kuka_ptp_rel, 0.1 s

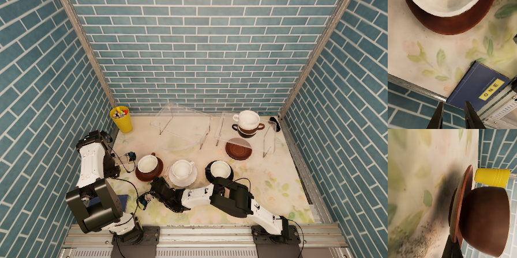R joints 75 139 88 21 36 -76, 251 252 43, 75 52 -40, 28 30 91, 3. L joints 25 85 72 -76 0 87, 229 414 147, 2 0 -100, -88 -48 -2, 26. Camera -132 57 892, 65 -1 -76, -1 -100 0

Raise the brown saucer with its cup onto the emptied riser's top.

R: PTP_REL {A1 0.01, A2 -0.04, A3 0.00, A4 0.27, A5 0.15, A6 0.19}
R: GRIP(0.0)
L: GRIP(26.3)
